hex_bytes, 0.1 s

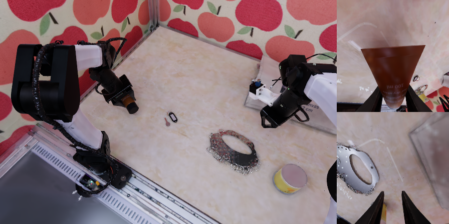R 322 605 365, -3 99 10, 83 -3 56, 36. L -154 642 478, 35 94 3, 82 -32 47, 40. Camera 696, -1 83 56, 100 1 0

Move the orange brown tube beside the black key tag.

7E58537AD7F582788E9737A88AE835737832973FFF
